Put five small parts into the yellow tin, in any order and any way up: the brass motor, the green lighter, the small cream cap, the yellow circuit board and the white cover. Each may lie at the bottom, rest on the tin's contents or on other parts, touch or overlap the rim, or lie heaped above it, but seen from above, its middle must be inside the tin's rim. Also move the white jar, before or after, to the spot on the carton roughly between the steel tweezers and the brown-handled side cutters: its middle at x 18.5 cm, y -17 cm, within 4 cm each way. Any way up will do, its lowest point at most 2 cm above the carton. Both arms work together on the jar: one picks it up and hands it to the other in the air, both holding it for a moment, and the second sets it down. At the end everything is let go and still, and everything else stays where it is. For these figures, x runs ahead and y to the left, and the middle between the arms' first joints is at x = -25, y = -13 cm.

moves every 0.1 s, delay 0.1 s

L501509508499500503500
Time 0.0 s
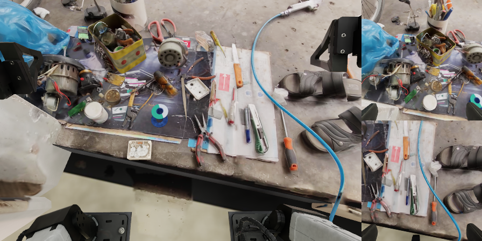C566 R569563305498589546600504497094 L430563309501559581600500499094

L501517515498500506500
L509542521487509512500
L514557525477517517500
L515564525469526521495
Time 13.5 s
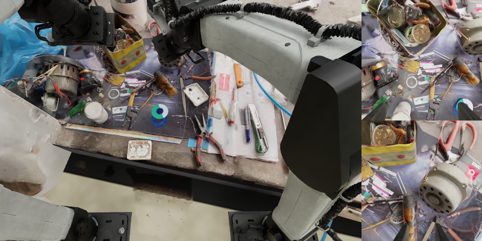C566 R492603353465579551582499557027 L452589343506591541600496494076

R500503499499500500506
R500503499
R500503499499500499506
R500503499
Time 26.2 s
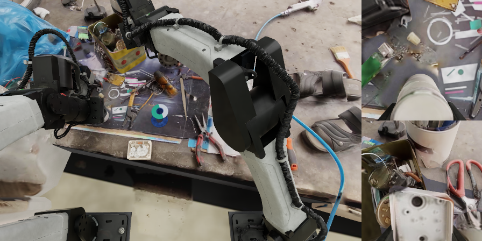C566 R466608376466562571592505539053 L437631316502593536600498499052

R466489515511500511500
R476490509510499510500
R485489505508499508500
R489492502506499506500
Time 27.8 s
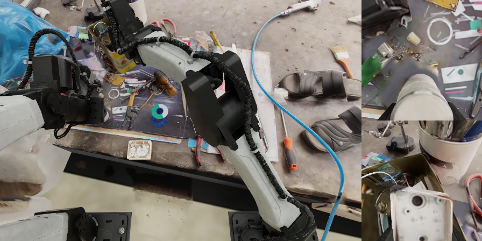C566 R456614381463552577592508538053 L437631316502593536600498499052

R496495498
R497496498
R497496498
R500495500
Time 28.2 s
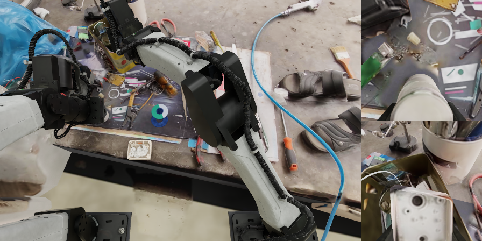C566 R455614381462552576591509540053 L437631316502593536600498499052

R502495501
R502495501
R502496501
R502496501
R502496501
R501496501
R501496501
R501496501
R501496501
R501496501501500499514
R501496501501500499513
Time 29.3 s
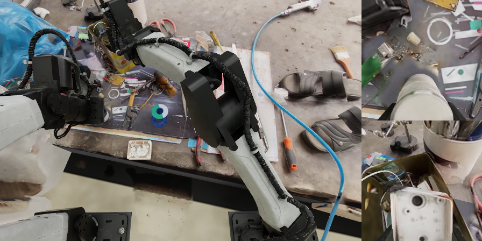C566 R455614381461552576591510540055 L437631316502593536600498499052

R501495501501501500509 L509486505504497492500
R501494501 L518473510507494484500
R500481499500500504500 L534449523520489466500
R498469496499500508500 L546431534531485451500
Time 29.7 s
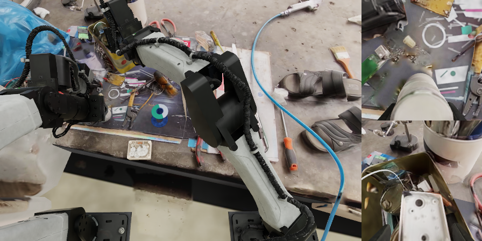C566 R455614380461552576591510540065 L440627318509592539600490501052

R502442490497499524500 L550430533533488441500
R506414485496499541500 L549437528531493437500
R517398478494499553500 L545452518523501440500
R524388480495499562500 L542457513519507443500
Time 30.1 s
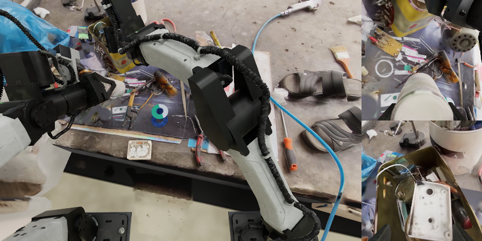C566 R456608374452552570588528539065 L454611326542563565581442505052

R534404476493496562505 L538459511515512449500
R537423470491492560505 L535465509511516454500
R538448461488487556506 L534470505507519460500
R538460454488483553500 L534472501505522463500
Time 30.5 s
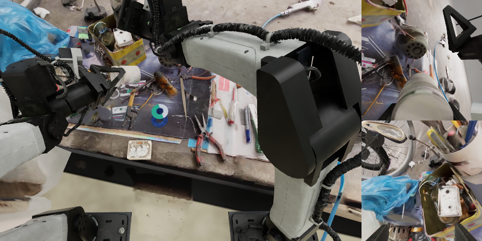C566 R469588365431528567561573531070 L465604330570530565543410496052

R539470449488480548505 L535476500501523467500
R541474446489478543500 L537480499498524470500
R543482444490478536500 L545484504497523476500
R546491442491478530500 L549485511497520481500
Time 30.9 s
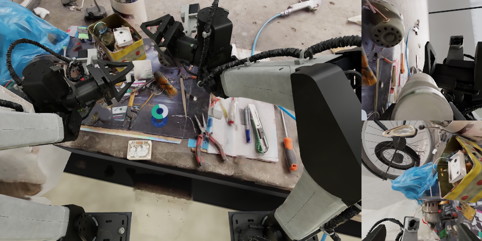C566 R484591350417509554521597516075 L474602332586508551509400499052

R546499446493483521500 L546490509499514489500
R545505450496487514500 L539496505500508495500
R538505461498494508500 L523500501501503498500
R533505471499499504500 L510502502
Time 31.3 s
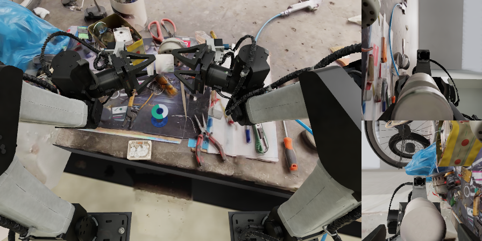C566 R499600335410501544501600499075 L488599334594499535498400503052

R519495484503501502500 L501504504
R510489492505500502500 L500503505502497500500
R504486498506500502500 L500503504502498500500
R503488499506500502500 L500503504502498500500
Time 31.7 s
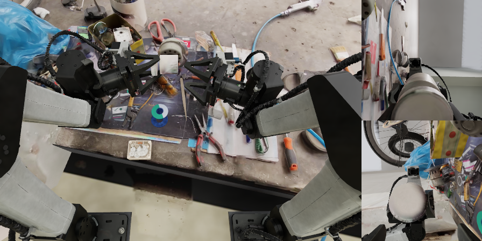C566 R505602329410501544499600496075 L490599334594499534498400503052

R503489499505500501500 L500503503
R503490499505500501500 L500500502
R503492499503500501500
R503495500 L501498500
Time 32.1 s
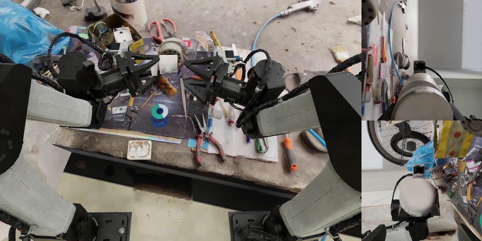C566 R505600329410499544498600499076 L490600335593499536498400502052

R501498500
hold
hold
hold
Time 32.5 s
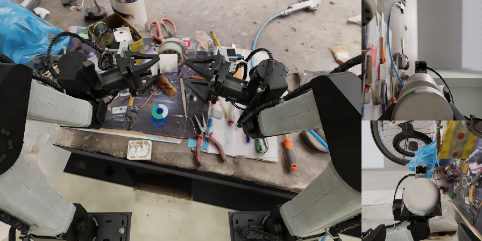C566 R506599329410498544497600500076 L490600335593498536498400501052

hold
R493501506499502500500
R486502512499503500500
R478502516499503500500
R472502520499503500500
R473505521498503500500
R477512520496503499500
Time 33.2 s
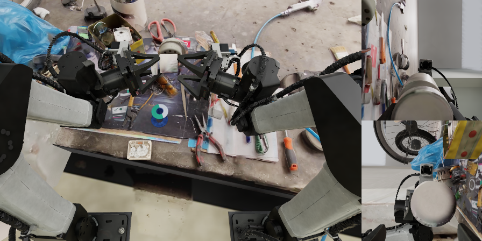C566 R499596331410495543496600505076 L490600335593498536498400501052

R483515517494503498500
R486515515495502498500
R491514513495502498500
R493514512496502499500
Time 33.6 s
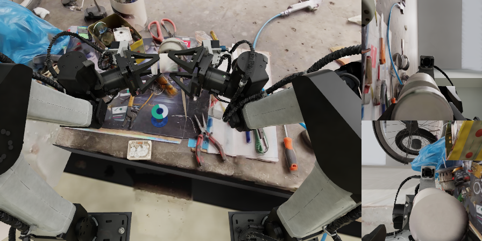C566 R495596333410495542496600504076 L490600335593498536498400501052

R494514511496502499495
R495514510496502499495
R495512510496502499492
R495511510497502499494
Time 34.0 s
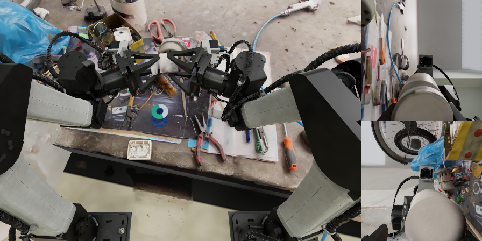C566 R494597333410495542496600503071 L490600335593498536498400501052

R496510508497502499500
R498508505497502499500
R500505502
R500503501
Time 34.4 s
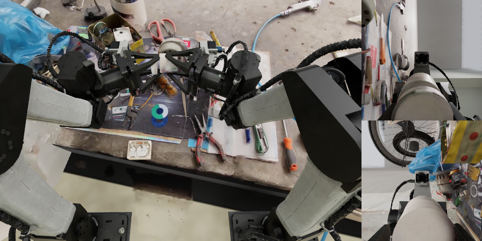C566 R493599335410497544497600501066 L490600335593498536498400501052

R500502500499500499495
R500501500500500500495
R499500499501499500492
R500499499501499500492
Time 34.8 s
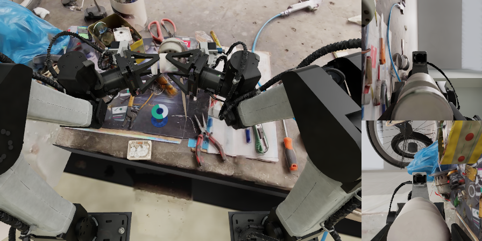C566 R493600336411498545497600500061 L490600335593498536498400501052

R499498499501499500492
R500498499501499500492
R500498499501499500492
R500498499501499500492
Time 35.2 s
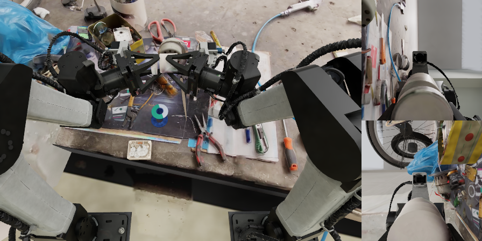C566 R493600336411498545497600500050 L490600335593498536498400501052

R500499499501500500492
R500499500501500500495
R500499500501500500495
R500499499501500500506
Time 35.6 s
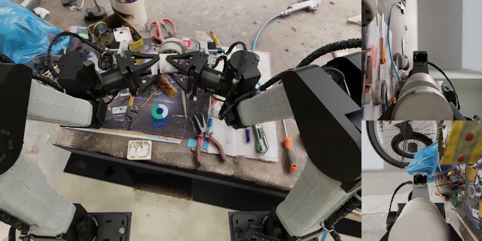C566 R493600336411498545497600500048 L490600335593499536498400501052

hold
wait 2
L500500500500500500524
L500500500500500500524
L500499500500500500515
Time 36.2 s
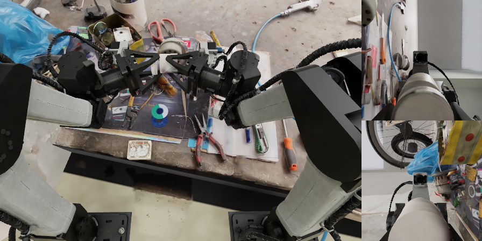C566 R493600336411498545498600500048 L490600335593499536498400501075

hold
R512515502500504491500 L487510498491496500500
R525531504499508482500 L475521496481492500500
R535543503499512469500 L461533493467482502500
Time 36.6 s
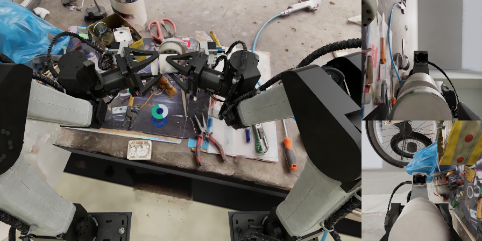C566 R494603336411502545503600501048 L489602334593501537498400506075

R541544502500515461500 L451537491456473503500
R539535500503512456500 L452528489457469506500
R535533497504508453500 L457526488459469508500
R534535494502503449500 L459531485458469509496
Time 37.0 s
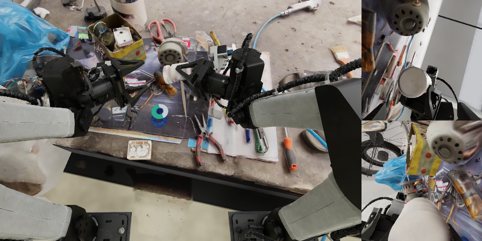C566 R503611336422528555534594502048 L478607333583518553497407536075

R533531495501499446500 L459536482456469511500
R532525494501492444500 L456535480455467513493
R530521491500486442500 L454527480457467516495
R530519491497480441500 L453519479458466520492
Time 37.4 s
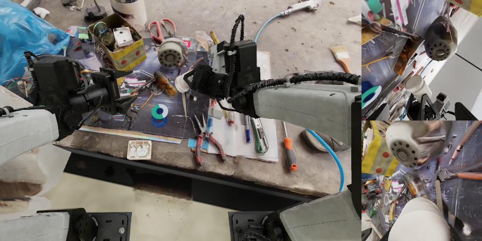C566 R510619337443561556575566505048 L469614330563548561494425566069

R531519491495476440500 L452516475458466523493
R525522498493474445500 L452514471457467527492
R521530501490474450500 L451512467456468530492
R515531503492483466500 L450513468456470533492
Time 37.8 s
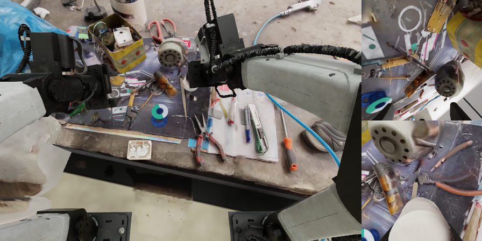C566 R513620341468582548594521527048 L457615330532578554486447584058

R509524505495490481500 L449515466455472536492
R509519499496497491500 L449513466456476539492
R507514498496500496500 L448507467458479541492
R506509498497501497500 L447508475462484541492
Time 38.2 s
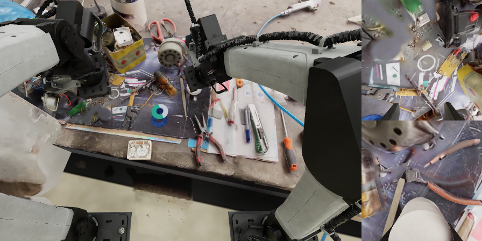C566 R514627343479589541592504538048 L447618331495596526479473594046

R505506499498502498500 L447509480465488540495
R505505499498502498500 L451515486473492531500
R505505499498502498500 L456519490481495523500
R505505499498502498500 L463516484487496514500
